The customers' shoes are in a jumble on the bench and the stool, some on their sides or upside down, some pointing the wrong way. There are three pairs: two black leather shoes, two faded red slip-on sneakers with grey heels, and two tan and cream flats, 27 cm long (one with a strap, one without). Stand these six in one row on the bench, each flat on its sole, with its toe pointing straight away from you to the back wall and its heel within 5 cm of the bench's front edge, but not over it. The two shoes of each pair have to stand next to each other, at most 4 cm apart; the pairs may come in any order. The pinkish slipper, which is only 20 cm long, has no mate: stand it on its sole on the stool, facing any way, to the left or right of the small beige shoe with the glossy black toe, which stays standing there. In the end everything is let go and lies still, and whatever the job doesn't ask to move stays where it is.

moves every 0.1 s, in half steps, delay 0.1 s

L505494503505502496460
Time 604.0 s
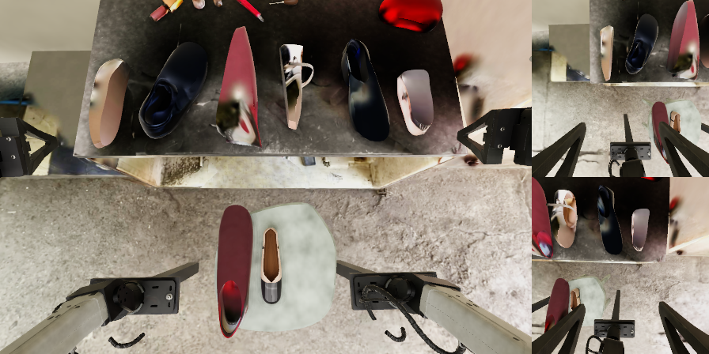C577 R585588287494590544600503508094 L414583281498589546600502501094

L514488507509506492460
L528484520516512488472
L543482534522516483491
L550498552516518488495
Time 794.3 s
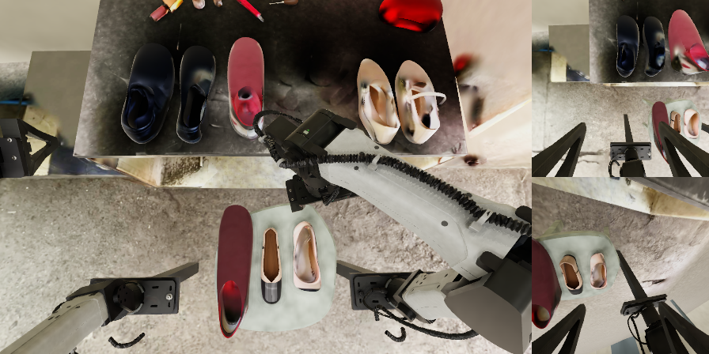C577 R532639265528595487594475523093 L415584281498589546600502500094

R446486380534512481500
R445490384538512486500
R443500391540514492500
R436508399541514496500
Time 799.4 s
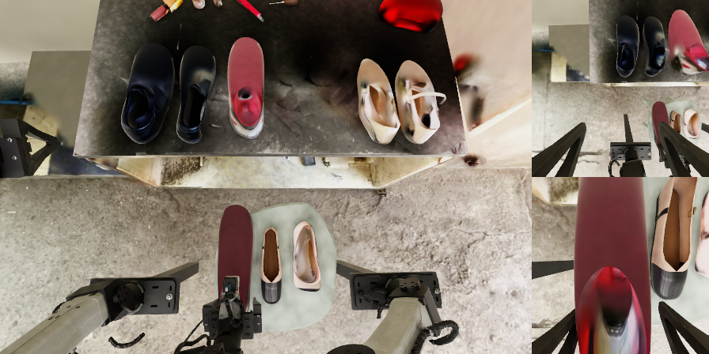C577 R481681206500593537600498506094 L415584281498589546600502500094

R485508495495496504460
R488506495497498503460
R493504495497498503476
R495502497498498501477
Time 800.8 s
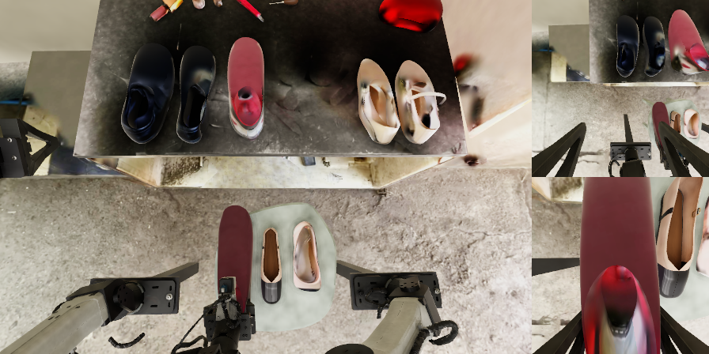C577 R480680205500593537600497508075 L415584281498589546600502500094

R510410555544508502490
R510414555544508505490
R509420550541508504490
R508422549538508504490
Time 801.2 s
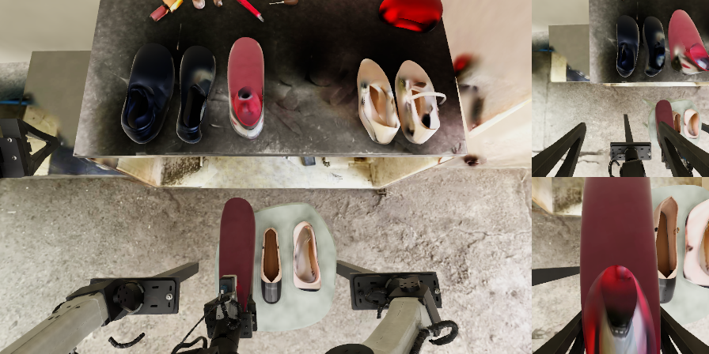C577 R481677210503589546600494506075 L415584281498589546600502500094

R507424544536506505490
R506428540534506505490
R507428542534506505490
R508428543534506502490
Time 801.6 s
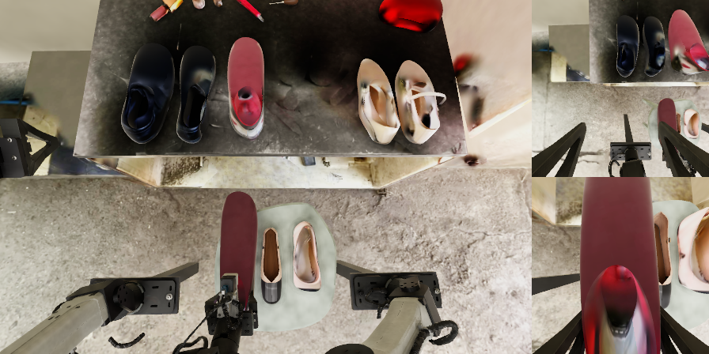C577 R482675213503586552600493504075 L415584281498589546600502500094

R507430539532504504490
R505434533530504504490
R504436529527502503490
R505438527524502503490
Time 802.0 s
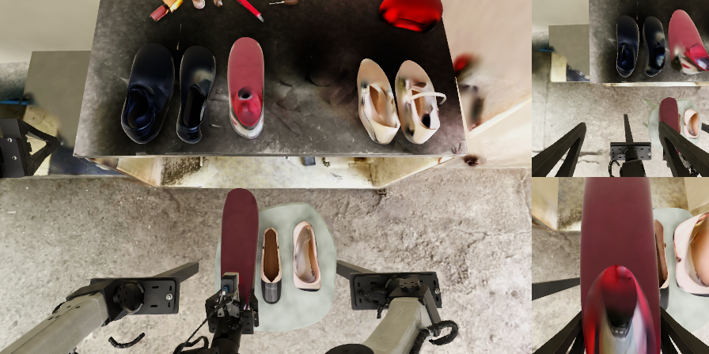C577 R482674214504583555600493503075 L415584281498589546600502500094

R504440526524502503490
R504440526524502503490
R503442524521502503490
R506450522518500503490
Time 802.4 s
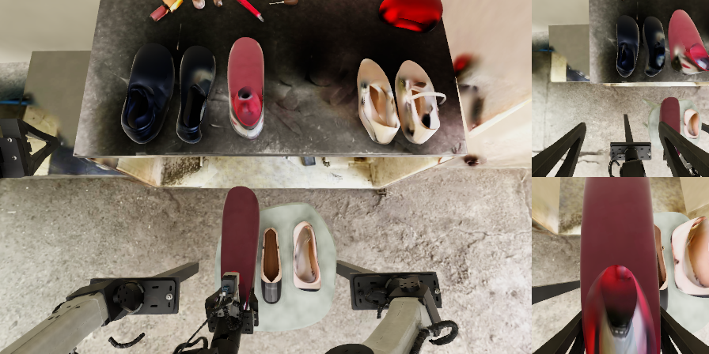C577 R482672216504582558600494501075 L415584281498589546600502500094

R506458516514500501490
R505466512510498499490
R502480506506498498490
R501492502
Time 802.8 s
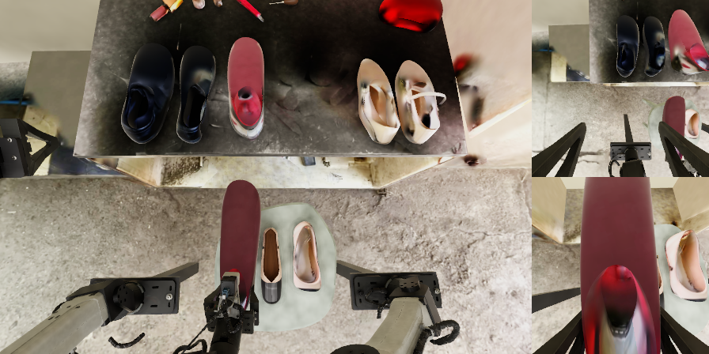C577 R483667218504578563600495500075 L415584281498589546600502500094

hold
R500504497
R499504496
R499504496
R500504497
R499504498
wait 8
R507498508504502499490
R512492516507502496490
R526478539519506491490
R540464561528508486490
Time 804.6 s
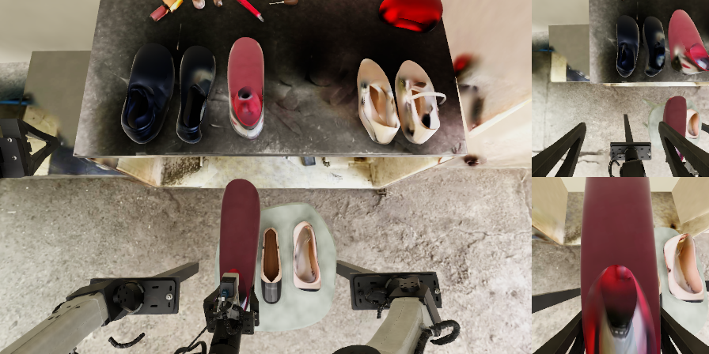C577 R483666219504577564600494501074 L415584281498589546600502500094

R559444592533516480490
R573430622534524476490
R586420642523530475490
R593412647513532475490
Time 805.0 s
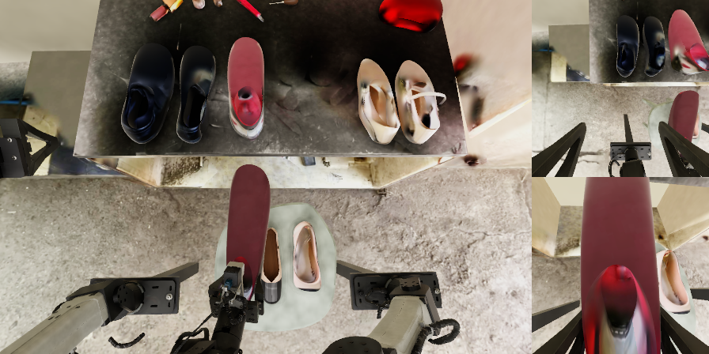C577 R488661230515570570599487492074 L415584281498589546600502500094

R596414642499530477490
R592420634488524476490
R587432628476518478490
R585442622467514481490
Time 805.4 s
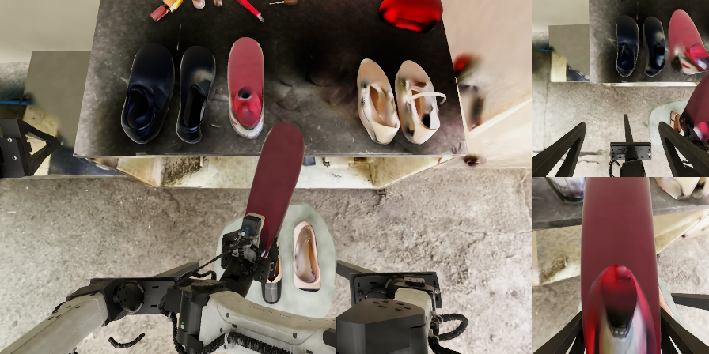C577 R498647254530570565595484473074 L415584281498589546600502500094

R577452616458510486490
R564454611452506494490
R547454610450500506490
R539452609449494515490
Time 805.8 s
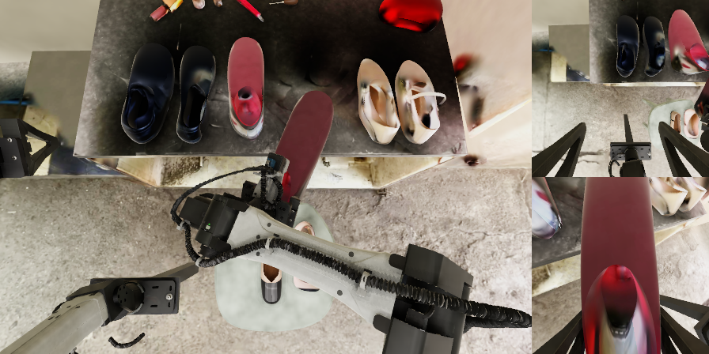C577 R510639276540578548591475466074 L415584281498589546600502500094

R533454609452488523490
R526456610454484529490
R517468612461474534490
R509484614466468537490
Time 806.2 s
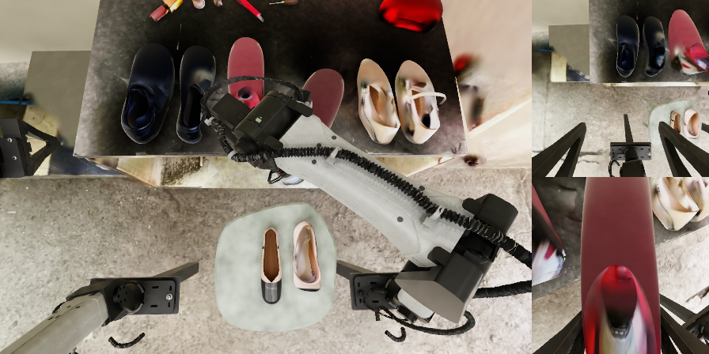C577 R518628297529591531593481469074 L415584281498589546600502500094

R497514616476458534490
R484530619488450535490
R468548610501448531490
R448554608513448534490
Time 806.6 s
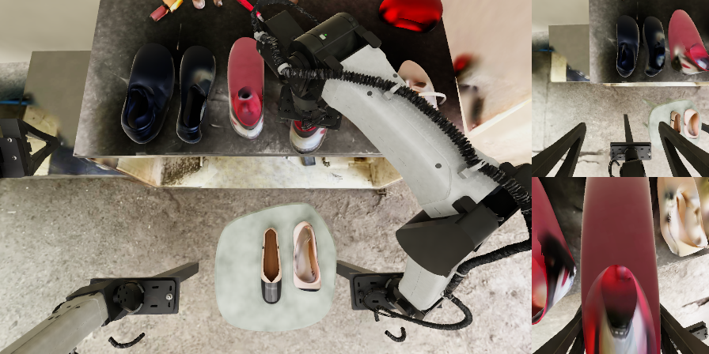C577 R525625313515596523598489483074 L415584281498589546600502500094

R435564593520458533490
R434580576519468531490
R439576555514478528490
R444558548515486527490
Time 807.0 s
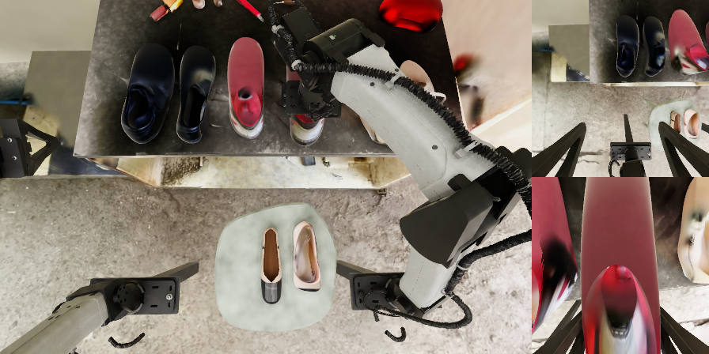C577 R524633319505597525600495499074 L415584281498589546600502500094

R445534550517492525490
R450526540512492524490
R456520535510494523490
R458520534508494522490
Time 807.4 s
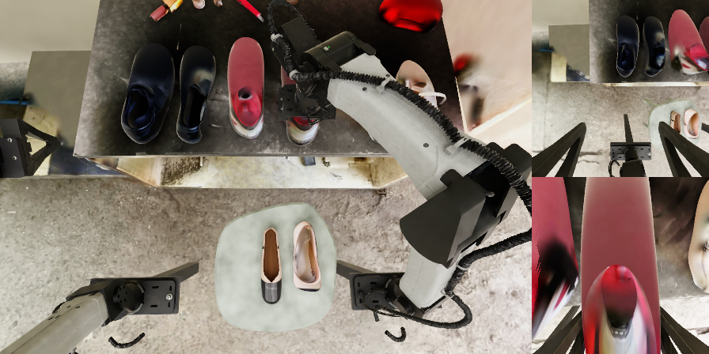C577 R523636321503596527600497502074 L415584281498589546600502500094

R458520534508494522490
R457520532508494522490
R461520531510496521490
R467516529507496518490
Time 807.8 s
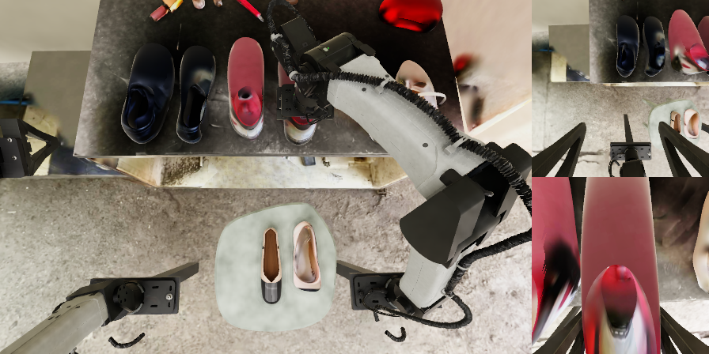C577 R521637322500596528600499503074 L415584281498589546600502500094

R473512524506496513490
R477506520506498510490
R484504512504498507490
R490500506
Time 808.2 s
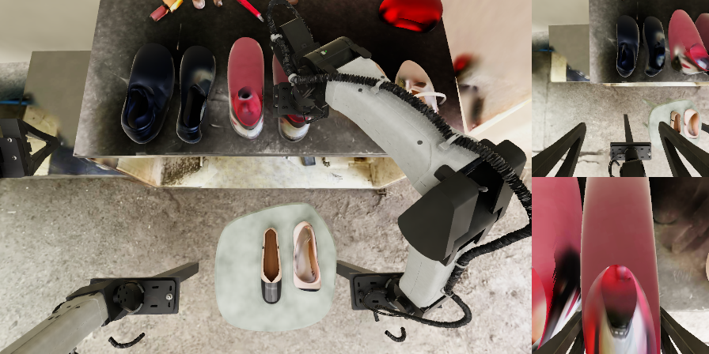C577 R518639325495595531600504504074 L415584281498589546600502500094

R497498503
hold
hold
hold
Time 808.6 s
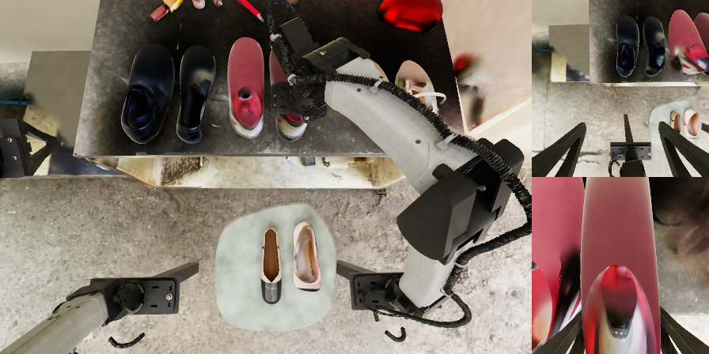C577 R517639325492595531600506505074 L415584281498589546600502500094

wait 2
R504514505506502495490
R504532507510504494490
R505540509513506491490
R512540505512508490490
R512524495506508492490
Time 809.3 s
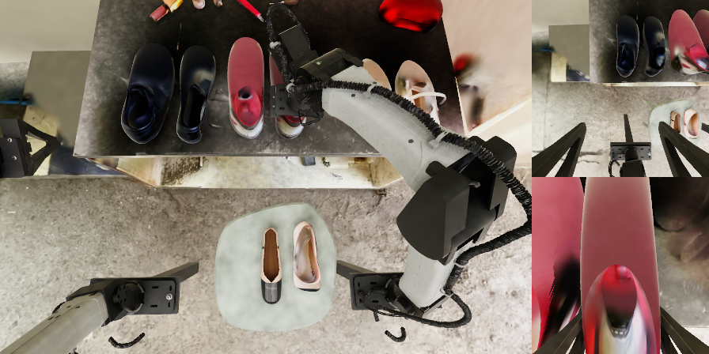C577 R517643329493593537600505504074 L415584281498589546600502500094

R515514490500506494490
R512510490498506494490
R512510490498506494490
R512510490498506494490
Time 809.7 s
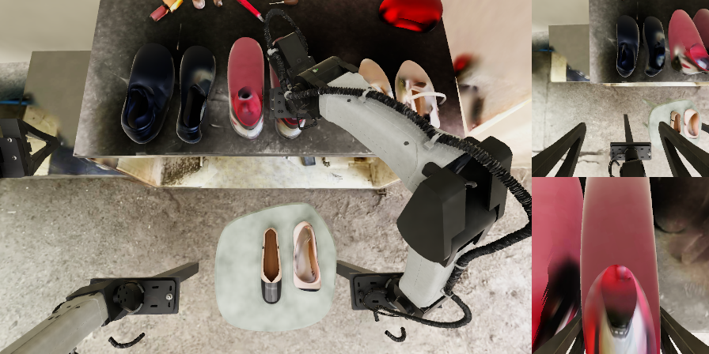C577 R516645329494592539600504504074 L415584281498589546600502500094

R515510490498506494520
R515510490498506494520
R513508491498506494517
R510498496499506496500
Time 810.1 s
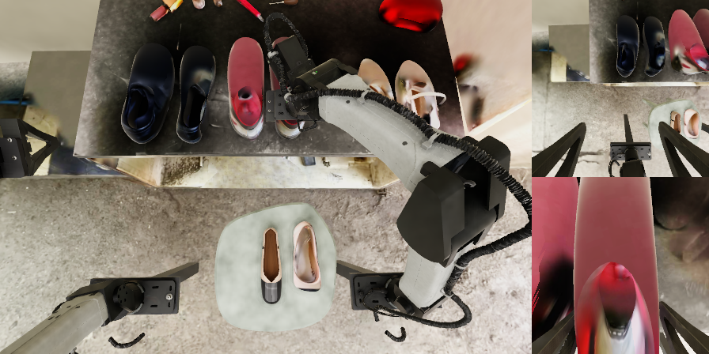C577 R517646328495592539600504504093 L415584281498589546600502500094

R509500495
R508500493
R506484489
R504470486
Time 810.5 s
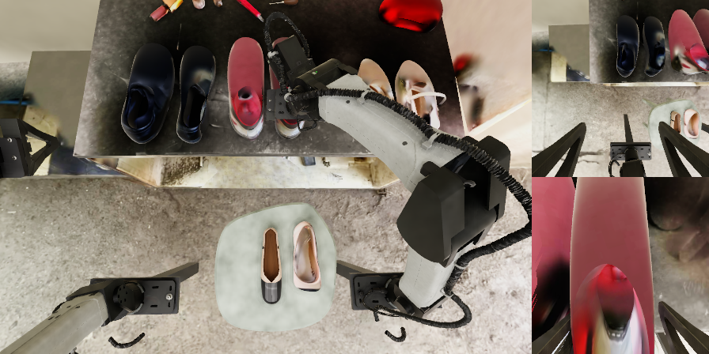C577 R518646329497592540600503502093 L415584281498589546600502500094

R503440482
R502410477
R508384472496498495500
R514366470496500495500
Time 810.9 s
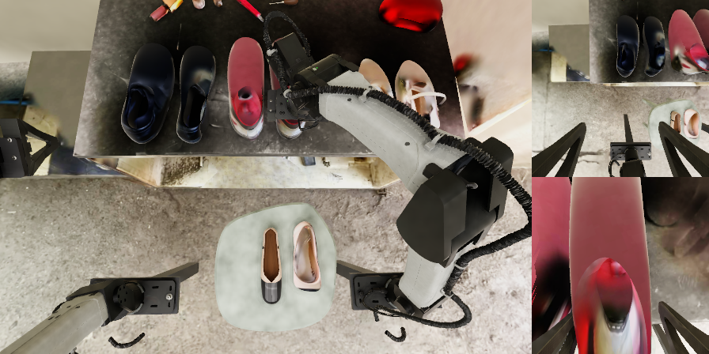C577 R519643327499593536600500501094 L415584281498589546600502500094

R542354451488500489500
R567352431481502484500
R594356413478500490500
R612362400482496497500
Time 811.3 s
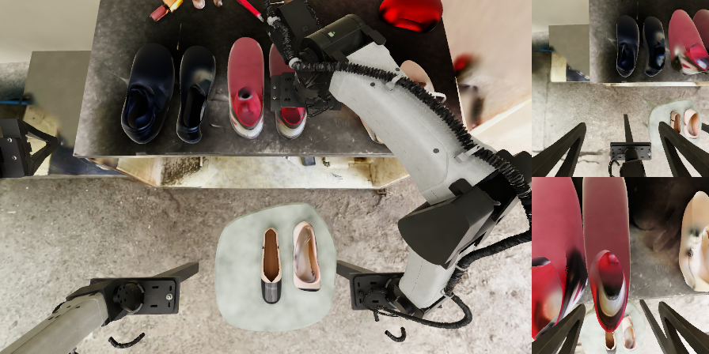C577 R522626322503595532600496500094 L415584281498589546600502500094

R622370400493492514500
R616378402505488530500
R596394409515482542500
R573404426528476550500
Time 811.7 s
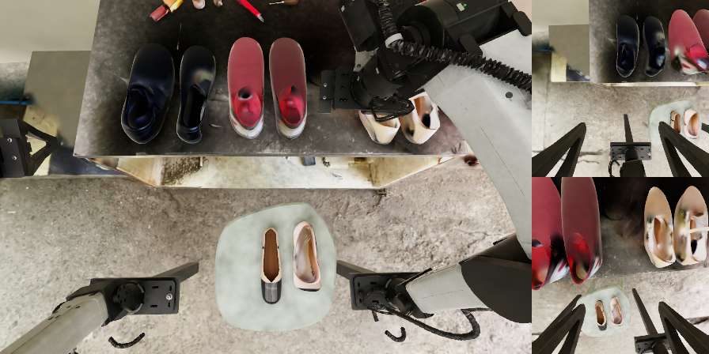C577 R543607308501595530600500497094 L415584281498589546600502500094

R561412445534472555500
R553412457540470558500
R552412465537470552500
R548416467535468546500
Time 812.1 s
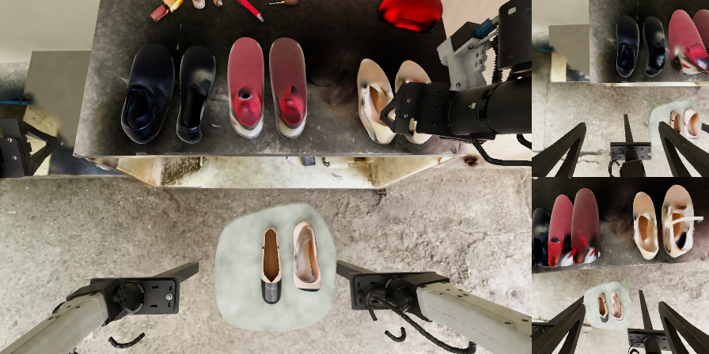C577 R562595296481589541598522497094 L415584281498589546600502500094

R543434468528468526500
R542454463518470508500
R541470462508474485500
R544476465504480468500
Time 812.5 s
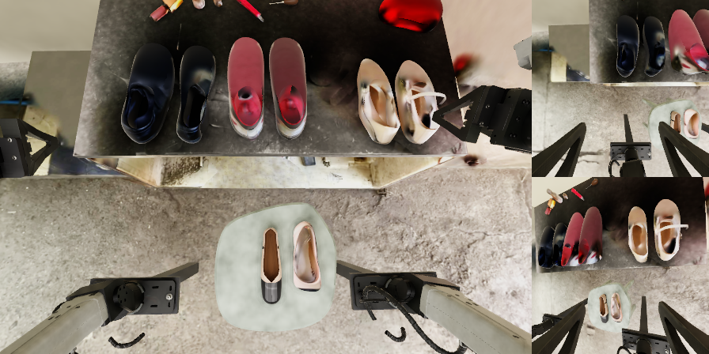C577 R576589292473584547595530502094 L415584281498589546600502500094

R540478473503484461500
R544486478499490456500
R537484481500492463500
R528480486501494470500
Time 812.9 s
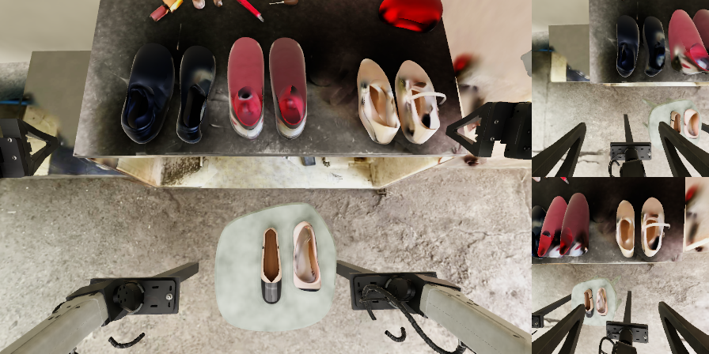C577 R583590288485589543599514505094 L415584281498589546600502500094

R513478494504492480500
R503476497506490489500
R497476500508490493500
R494476500509490498500
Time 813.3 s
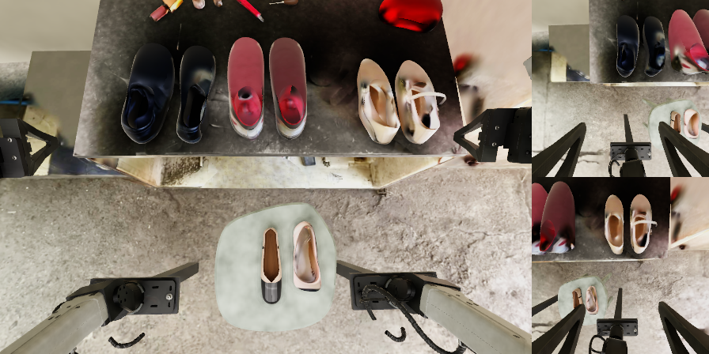C577 R586591287494591541600505504094 L415584281498589546600502500094

R493476501509492498500
R491474502510490499500
R493478501508492501500
R492484499506494500500
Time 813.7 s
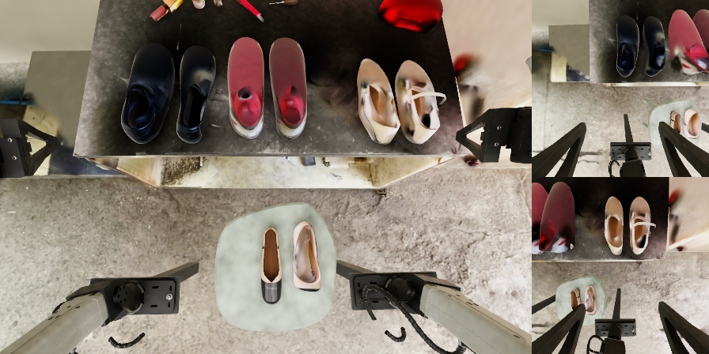C577 R587589287495591542600503506094 L415584281498589546600502500094

R493490498
R493494498
R496496498
hold
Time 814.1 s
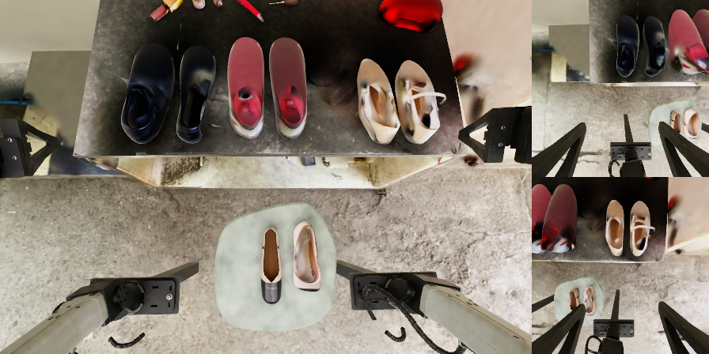C577 R586588287495590543600502508094 L415584281498589546600502500094

hold
hold
hold
hold
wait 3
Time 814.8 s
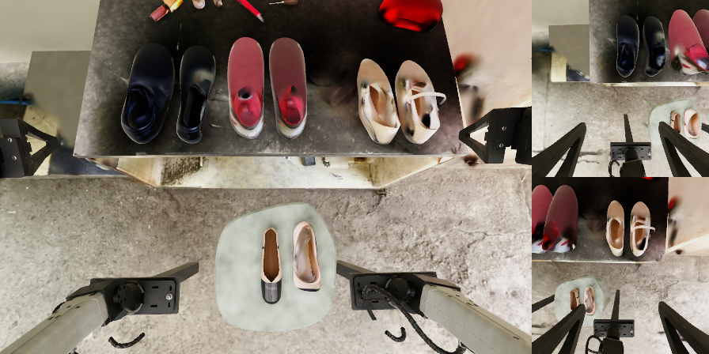C577 R586588287494590544600503508094 L415584281498589546600502500094

hold
hold
hold
hold
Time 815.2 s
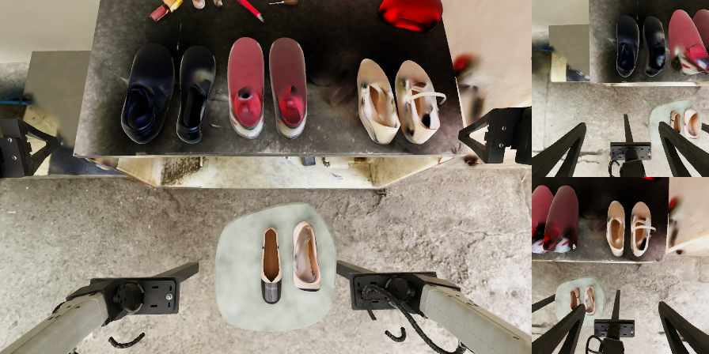C577 R586588287494590544600503508094 L415584281498589546600502500094

hold
hold
hold
hold
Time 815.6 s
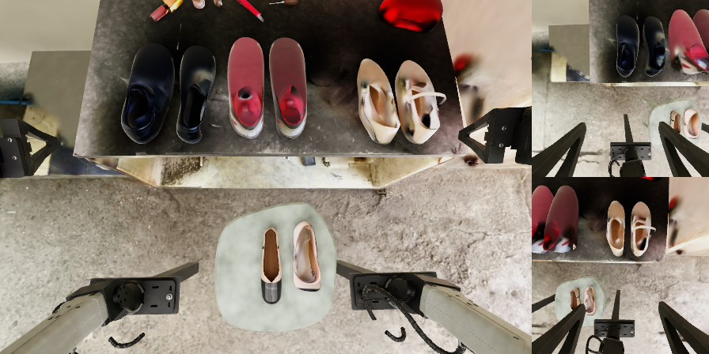C577 R586588287494590544600503508094 L415584281498589546600502500094

done
